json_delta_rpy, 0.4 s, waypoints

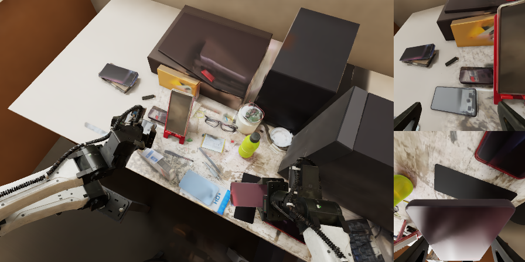R 232 -188 116, 12 34 -93, -90 -36 -24, 74. L 279 277 159, 82 27 -50, 14 -95 -27, 93. Camera 84 -32 794, 36 17 -92, 42 -91 0

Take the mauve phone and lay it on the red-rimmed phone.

{"right": {"position": {"x": -13.8, "y": -80.3, "z": -31.7}, "rotation": {"roll": -3.4, "pitch": 8.4, "yaw": -12.0}, "grip": 0.35}, "left": {"position": {"x": 70.8, "y": 88.3, "z": -23.8}, "rotation": {"roll": -8.4, "pitch": -0.9, "yaw": 29.5}, "grip": 1.00}}
